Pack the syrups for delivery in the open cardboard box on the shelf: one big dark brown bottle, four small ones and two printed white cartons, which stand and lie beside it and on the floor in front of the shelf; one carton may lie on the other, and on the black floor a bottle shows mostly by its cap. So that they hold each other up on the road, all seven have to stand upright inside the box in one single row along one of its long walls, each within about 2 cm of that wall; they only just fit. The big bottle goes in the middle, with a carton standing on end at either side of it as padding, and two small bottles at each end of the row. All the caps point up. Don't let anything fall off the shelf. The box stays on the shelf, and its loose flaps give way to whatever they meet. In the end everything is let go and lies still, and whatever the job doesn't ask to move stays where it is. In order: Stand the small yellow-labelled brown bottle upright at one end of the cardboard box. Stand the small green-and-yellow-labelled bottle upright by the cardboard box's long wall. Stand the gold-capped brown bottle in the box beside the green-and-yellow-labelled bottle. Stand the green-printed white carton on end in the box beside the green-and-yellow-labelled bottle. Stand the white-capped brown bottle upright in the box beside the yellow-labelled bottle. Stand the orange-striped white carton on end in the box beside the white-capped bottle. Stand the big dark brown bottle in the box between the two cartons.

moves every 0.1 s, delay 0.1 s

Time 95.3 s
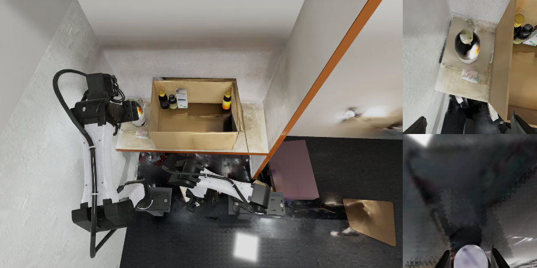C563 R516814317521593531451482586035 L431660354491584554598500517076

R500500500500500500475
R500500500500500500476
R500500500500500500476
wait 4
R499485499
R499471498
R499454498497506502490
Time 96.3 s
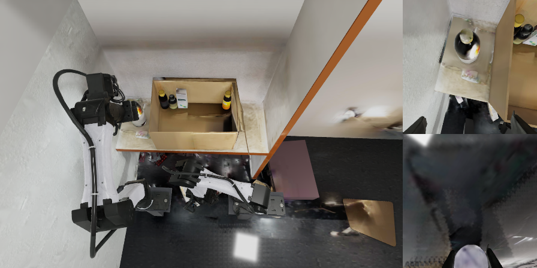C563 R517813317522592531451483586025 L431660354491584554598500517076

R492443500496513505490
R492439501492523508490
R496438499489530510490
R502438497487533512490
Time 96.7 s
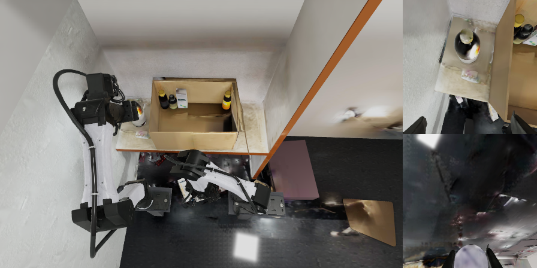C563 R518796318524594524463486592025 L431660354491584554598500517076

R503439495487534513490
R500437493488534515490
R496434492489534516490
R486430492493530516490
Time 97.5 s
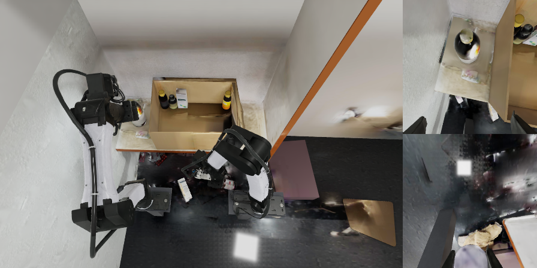C563 R519750317511599499523499597025 L431660354491584554598500517076

R463424509507516514490
R464422509507515515490
R467422509507514515490
R471420509507515515490
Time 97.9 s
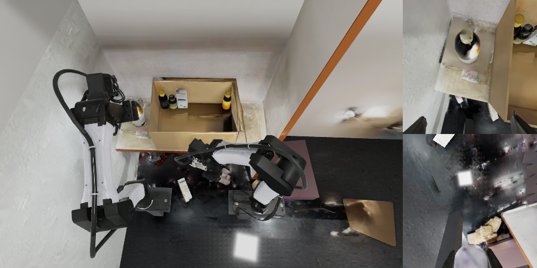C563 R513726320503600504538495592025 L431660354491584554598500517076

R474419509506516515490
R478418512507518515490
R481417516508520516490
R485418522509524516490
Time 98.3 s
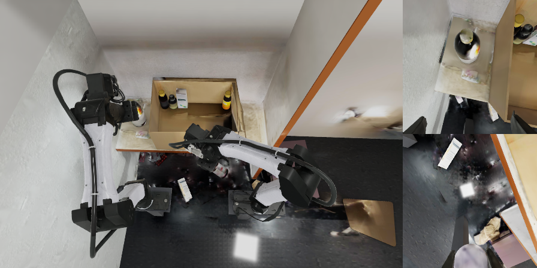C563 R507702324494599510552494585025 L431660354491584554598500517076

R489419528510527517490
R495422534512530517490
R498423536514532517490
R502429537515534516490
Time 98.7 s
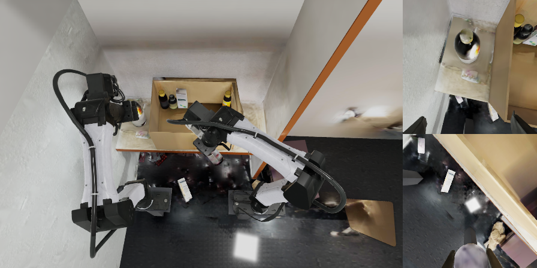C563 R504678333485596523572495569025 L431660354491584554598500517076

R504436538515535515490
R508448541516536512490
R510456542516536510490
R514467545517537507490
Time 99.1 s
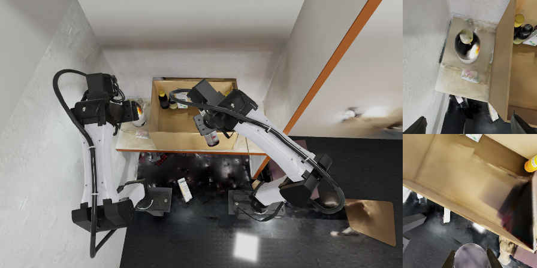C563 R504660345484589544591496541025 L431660354491584554598500517076

R517475548519537505490
R519487549520538502490
R521495549520538500490
R523509547520538498490
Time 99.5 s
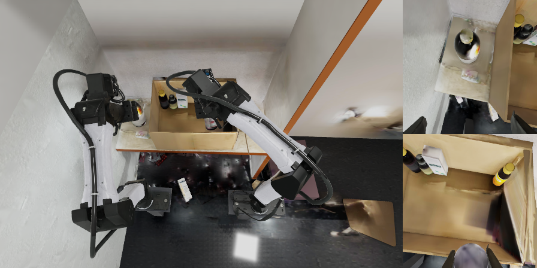C563 R507657360502580560600493507025 L431660354491584554598500517076

R524521544520538496490
R526535538521538493490
R525543535522537492490
R525545531526535492490
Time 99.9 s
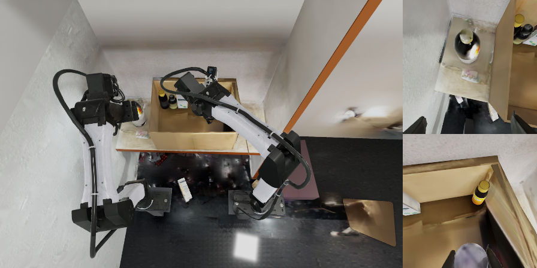C563 R511668375529568567595489471025 L431660354491584554598500517076

R524543529529533493490
R523537527531529493490
R521531527532525494490
R517518523524517496490
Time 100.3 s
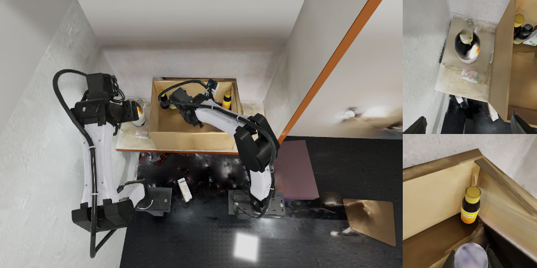C563 R515687384552552567582490444025 L431660354491584554598500517076

R514507519516510496490
R510494511511505497490
R508491504507503497490
R506492499503502496490
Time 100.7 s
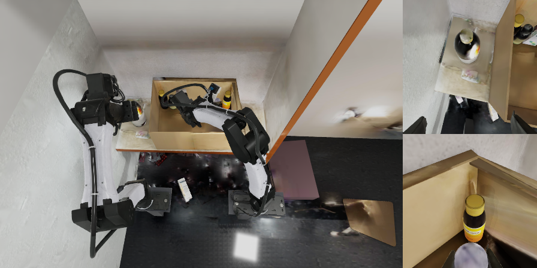C563 R518694392562539568574500433025 L431660354491584554598500517076

R505493498503502496490
R505493498503501496490
R504493499503501497490
R504493498503501497490
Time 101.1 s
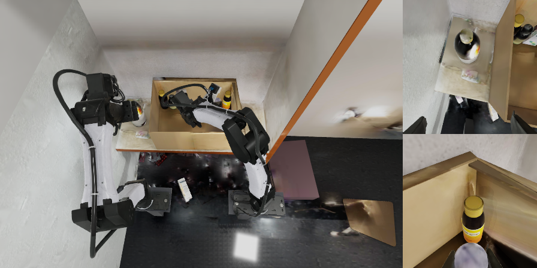C563 R518694392562539568574500433025 L431660354491584554598500517076

R504493498503501497490
R504493498503502497490
R504493498503502497490
R504492499503501497490
R503492499504501498490
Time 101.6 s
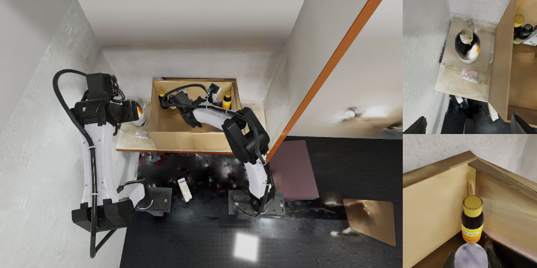C563 R518695392563538568574499433025 L431660354491584554598500517076

R503491499503501498490
R504492498503501497490
R504492498503501497490
R505495508503502497490
R505499517503502498490
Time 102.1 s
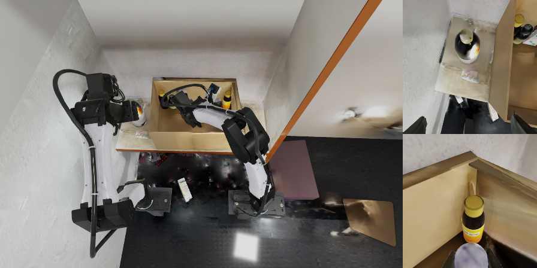C563 R518695393562538568574500433025 L431660354491584554598500517076

R506503525503502497490
R504503527502501497490
R501497519502500497490
R499497515
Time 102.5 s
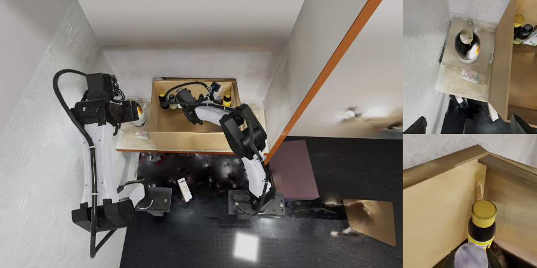C563 R521700399564537567573500431025 L431660354491584554598500517076

R498499514
R498501514
R499500512
R498498509
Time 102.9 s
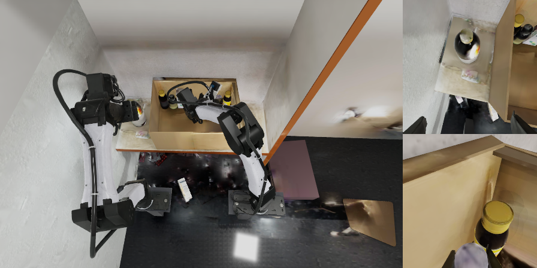C563 R521703403564536568573498432025 L431660354491584554598500517076

R497497507
R497497506503500501490
R498499505
R499502504
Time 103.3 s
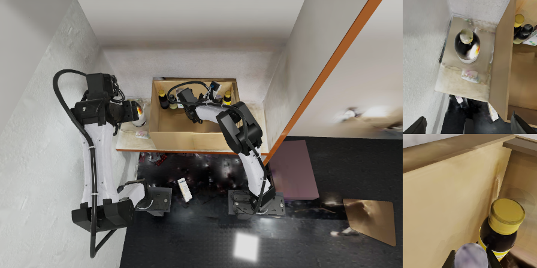C563 R521705404564536568573498432025 L431660354491584554598500517076

R499503503
R500502502
R500502501
R500502501
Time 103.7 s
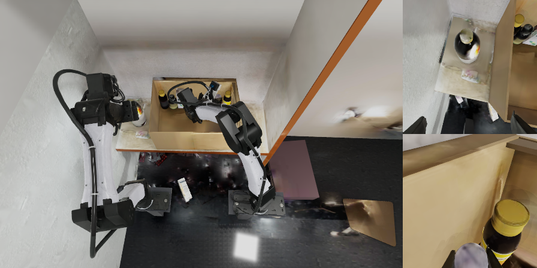C563 R520705405564535569573500432025 L431660354491584554598500517076

R500502501
R500502501
R500502501
R500502501
R500502501
R500502501
R500502501
R500502501
R500502501
R500502501
R500497501
R499491500
R499491500499500501514
R499492500500500501511
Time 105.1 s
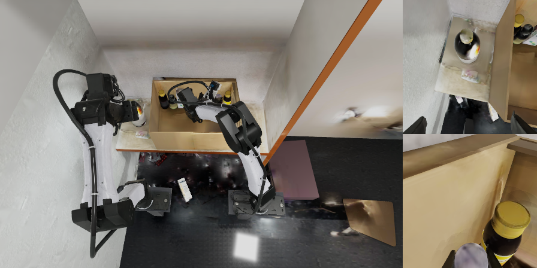C563 R521705406564535568573499432025 L431660354491584554598500517076

R498492500501500501509
R498493500
R498492499
R498492500
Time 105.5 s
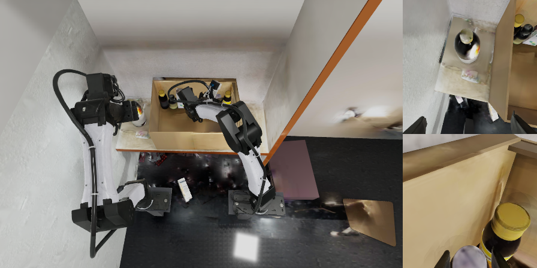C563 R521704406564535568573498432036 L431660354491584554598500517076

R498488500 L512510489497507503500
R498483500 L524520478493514505500
R491474492 L536534466489523508500
R484465485503500502500 L539543461487528510500
R478457480505500504500 L537547460487531512500
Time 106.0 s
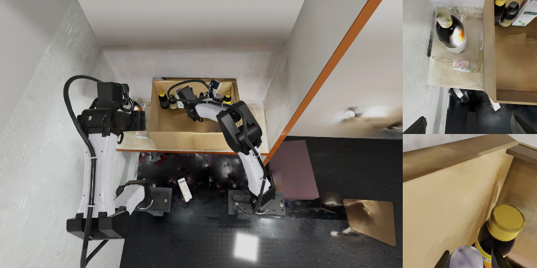C563 R522704405565537566573493432036 L438664348496586552600502505076

R471450478508499507500 L533546462487532512500
R478444475501493511500 L530546465488532512500
R489438474493488515500 L528547467489533511500
R504434468485483516500 L528550470488533511500
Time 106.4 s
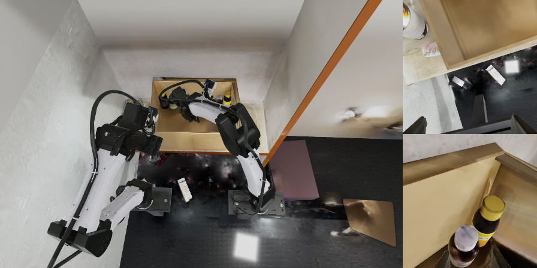C563 R516696398563542565575488435036 L452678333506592540592510462076

R513441461479478513500 L527552472488532511500
R523453454475473510500 L530559479487530513500
R530462451473470509500 L531565482486528515500
R534466446475467508500 L529573486485525518500
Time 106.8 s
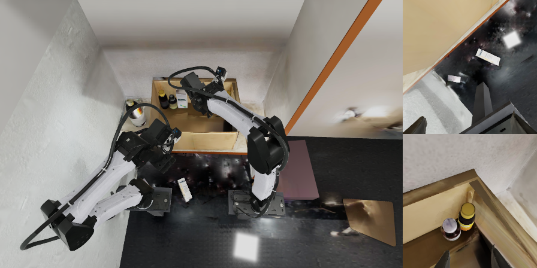C563 R522677386543563564587489452036 L464694325510596525571511430076

R535468443478465509500 L524575487486522519500
R535473438483464509500 L518577489488519519500
R533477436486464510500 L513577490490519519500
R530481433491465509500 L506578491492519518500
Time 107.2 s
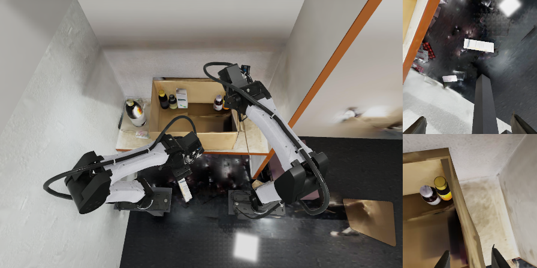C563 R539665369520580557597491478036 L476719324498599510550510414076

R527483433495466509500 L501578491492520517500
R510490452498473506500 L492579490492522515500
R493495474501479504500 L487578489492523513500
R486503488499485503500 L479576485491528512500
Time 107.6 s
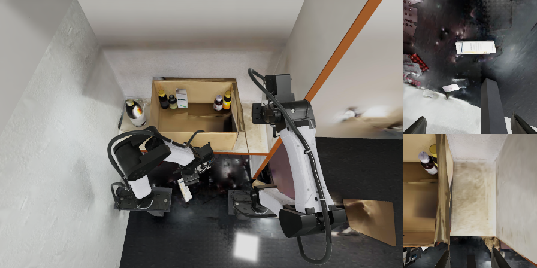C563 R552659352504583556600497498036 L482741324489599506534509406076

R490505491498491502500 L475574483490533511500
R494503492499495502500 L475565480491537511500
R495503492499496501500 L478558479492540511500
R496502491500497501500 L484547479495542510500
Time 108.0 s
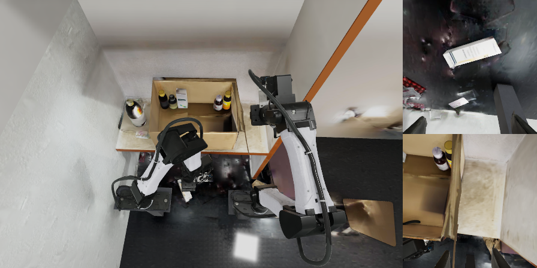C563 R549659351496583555600499509036 L479769322483599503502503400076

R496502492 L491541482497543509500
R497502492 L495534484500542508500
R497502492 L496530485502541508500
R496502492 L495525485504541509500
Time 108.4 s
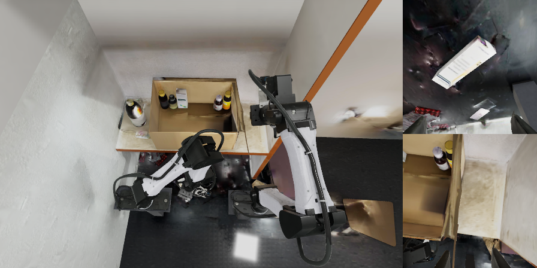C563 R549659351496583555600498509036 L479782317481598507466500406076

R496502492 L495521485505540509500
R497502491 L496519487507539509500
R497502492 L495518488509538508500
R497502492 L493520491510536508500
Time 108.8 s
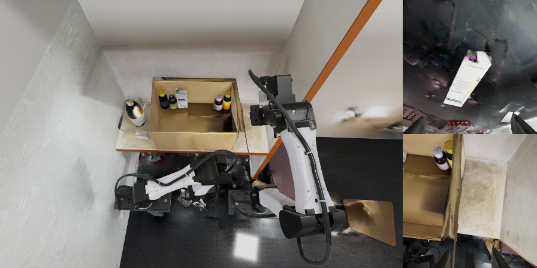C563 R549659351496583555600498510036 L483791312484596521427503432076

R497502492 L490521494511533509500
R496502492 L487522500508522508500
R496502492 L486522505506512506500
R497501492 L487514506504506505500
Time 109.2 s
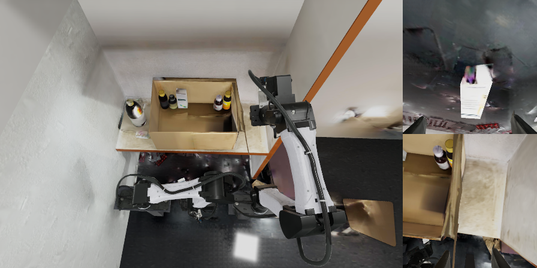C563 R549659351496584555600499510036 L484798309489594533410504456076

R497500493 L486506504503504504500
R497500493 L488501503502503503500
R497499493 L486500502502502504500
R497499493 L484500502502502505500
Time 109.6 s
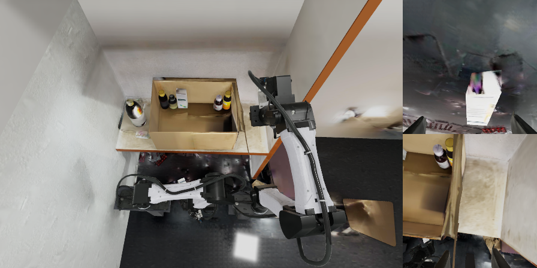C563 R549660351496584554600499510036 L486801310491593534409506459076

R497499493 L485500502502501504500
R497499493 L485501502502501504500
R497499493 L485501502502501504500
R497499493 L485501501502501504500
R497499493 L485500501501501504500
R498499495 L486500501501501504500
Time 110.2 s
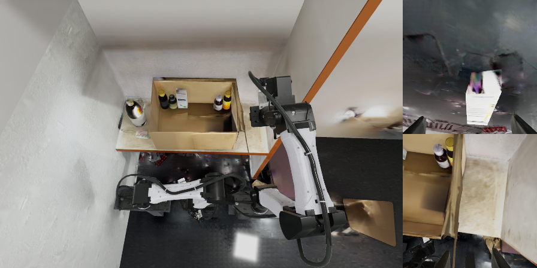C563 R549660350495583555599499510036 L486801310491593535409506460076

R499500497 L485500501501501504500
R499501498 L486501501501501504500
R499501499 L486500501501501504500
L486500501501501504500
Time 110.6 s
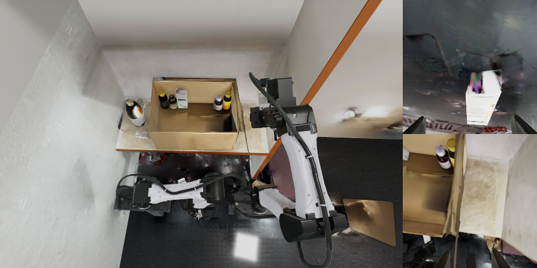C563 R549659350495583556599499510036 L486801310491593535409506460076

L486500501501501504500
L486500501501501504500
L486500501501501504500
L484503503501501505500
L484505504500500505500
L487506505499500504500
L492507505499500503500
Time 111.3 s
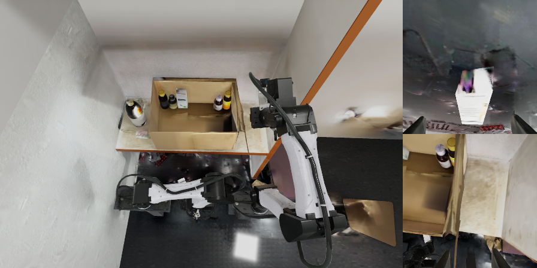C563 R549659350495583555599500510036 L482802311487593535408502460076

L497506503
L499506502498500501500
L499507502498500501500
L498506502
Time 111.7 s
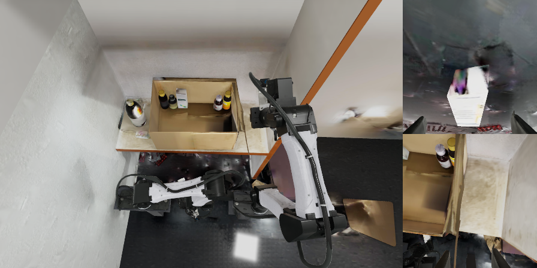C563 R549659350495583555599500510036 L480803312485593534408500460076

L498504500
L500502499
L501502498
L501502498
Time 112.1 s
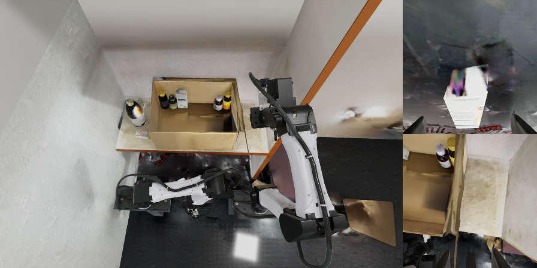C563 R549659350495583555599500510036 L480804313484593534408499460076

L502502498
L501502498
L502502498
L501502498
L501502498
L501502498
L501502498
L501502498
L501502499
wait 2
L500507500
L500513501
L498515502
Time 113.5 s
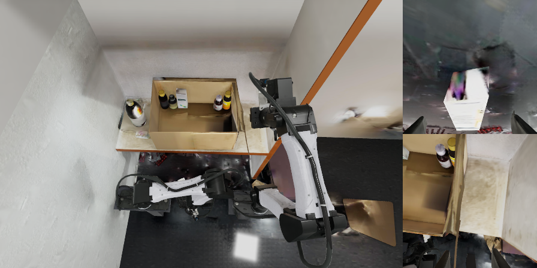C563 R548659350495583555599500511036 L480806313484593534408499460076

L499513502
L500510502
L501509502
L500509501
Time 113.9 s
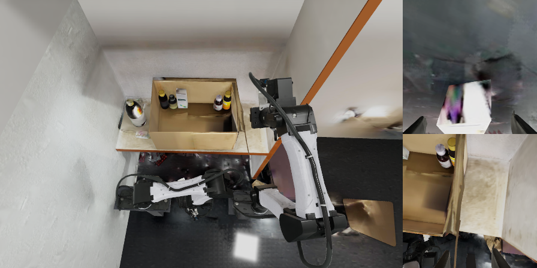C563 R548659350495583555599500511036 L479810314483593534409498460076

L500509501
L500508501
L501505501
L501502501
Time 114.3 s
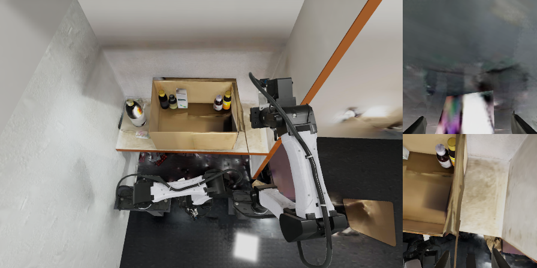C563 R548659350495583555599500511036 L479813314483593533408498460076

hold
hold
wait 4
L500500500500499500460
L501501500500500500460
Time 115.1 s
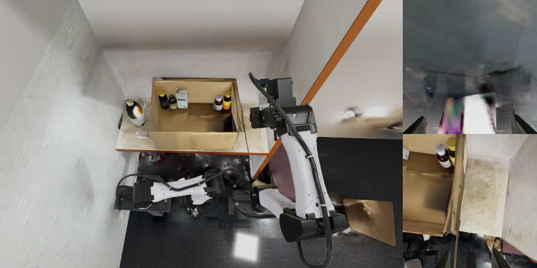C563 R548659350495583555599500511036 L479814314484593533408498460065

L501500500500500500460
L501500500500499500460
L501500500500499500461
L501501500500499500461
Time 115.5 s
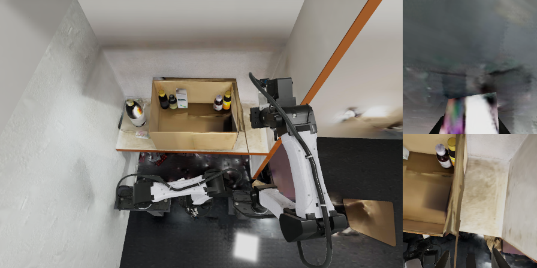C563 R548659350495583555599500511036 L479814314483593533408498460039

L502501500500499500461
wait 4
L499485498
L500470497
L503459498499493498490
L509455500498485494490
L512459501498476491490
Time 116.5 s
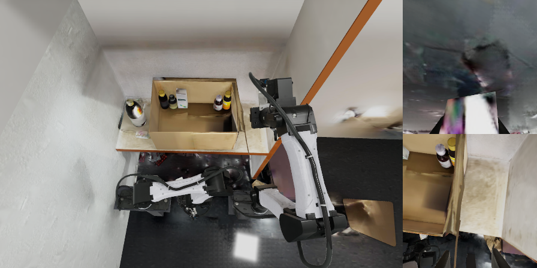C563 R548659350495583555599500511036 L478806314481593532409496458039

L509462502497468490490
L507466501496464489490
L507468501496462488490
L507470501496461489490
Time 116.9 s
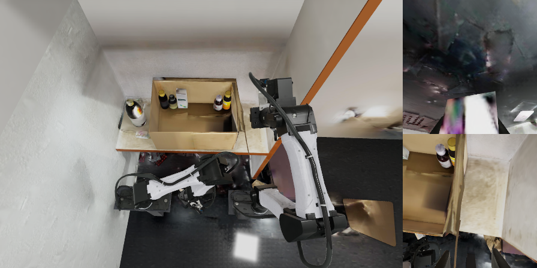C563 R548659350494583555599500511036 L479795315481596523425501433038

L507471502496460490490
L507471503497460490490
L507470504497460489490
L506466504496460489490
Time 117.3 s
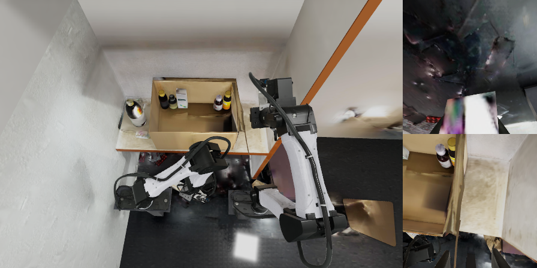C563 R548659350494583555599500511036 L480787317483598512457503410038

L506463504496460489490
L510456504496461487490
L513452503496462485490
L519441503497465484490
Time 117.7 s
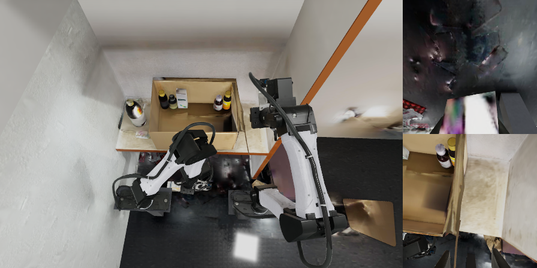C563 R548659350494583555599500511036 L480775319491600502495502400038

L524433501497468484490
L532427505500473485490
L535427509503476487490
L536427511504480490490
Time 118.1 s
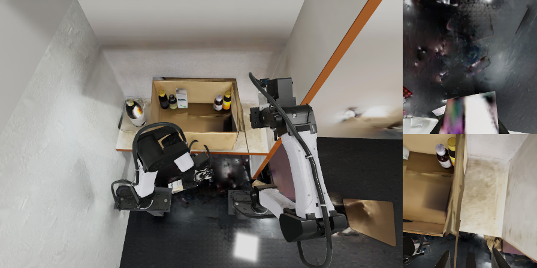C563 R548659350494583555599500511036 L485753319502600498524498403038

L540425514506482490490
L539422514508485490490
L535421514509486491490
L530419515511487490490
